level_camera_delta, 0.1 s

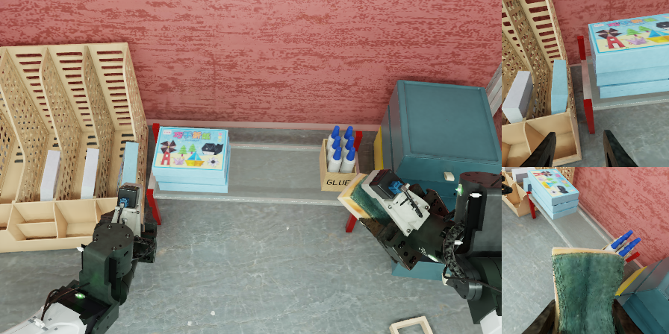R 208 633 369, -49 55 68, 65 -29 70, 48. L -192 767 438, 4 35 94, 99 12 -8, 48. Camera 925, 2 82 58, 100 -2 0

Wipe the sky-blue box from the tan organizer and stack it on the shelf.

R541509433467535505457 L470509528500487525501
